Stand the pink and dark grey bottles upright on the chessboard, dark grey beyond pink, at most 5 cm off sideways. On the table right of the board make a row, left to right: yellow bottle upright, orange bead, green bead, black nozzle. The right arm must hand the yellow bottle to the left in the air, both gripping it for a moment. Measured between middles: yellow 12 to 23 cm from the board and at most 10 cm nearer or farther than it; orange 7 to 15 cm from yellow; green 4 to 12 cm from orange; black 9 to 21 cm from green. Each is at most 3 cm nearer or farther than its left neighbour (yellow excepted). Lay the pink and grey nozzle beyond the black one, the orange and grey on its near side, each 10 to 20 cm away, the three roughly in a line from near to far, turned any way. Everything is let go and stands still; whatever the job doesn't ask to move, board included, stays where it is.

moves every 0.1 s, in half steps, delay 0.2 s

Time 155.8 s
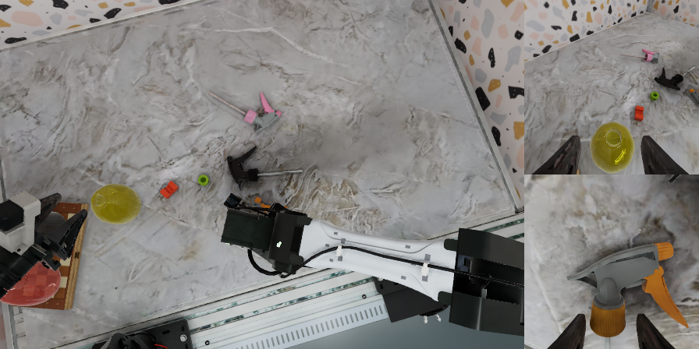C579 R499681256487599506558503581047 L414648265545544578587498451053

R524392488
R530424487498500493500
R527456491498502493500
R519468493
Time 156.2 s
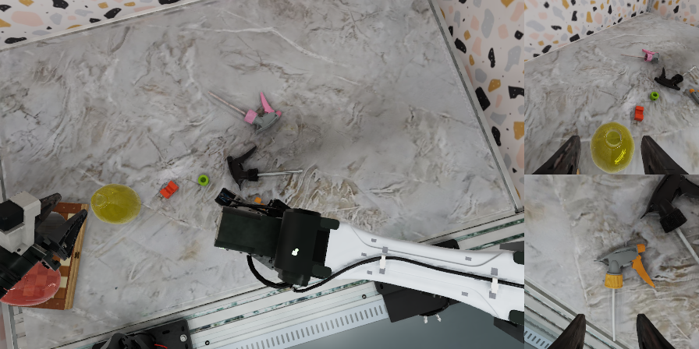C579 R497662256482598508558505581047 L414648265545544578587498451053

R509472496
R503472497
R499472498
R497472497502500507500
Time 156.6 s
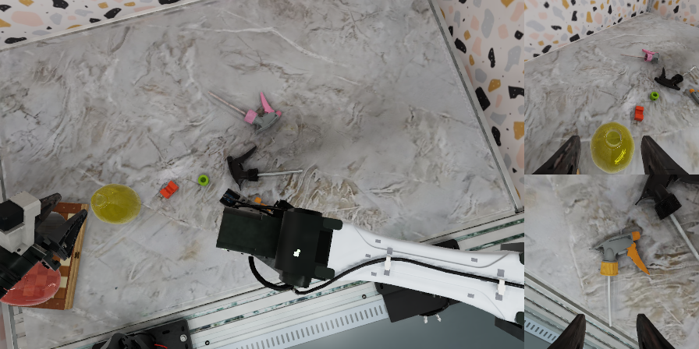C579 R500660255486599507558503581047 L414648265545544578587498451053

R494472498502500507500
R494472498502500509500
R494472498500500508500
R496472499500500508500
R496472499500500506500
R496472499500500506500
R494472498500500508500
R494472498500500508500
R496474499500500508500
R496474499500500506500
R496474499500500506500
R496474499500500506500
R496474499500500508500
R494474498500500508500
R496476499500500506500
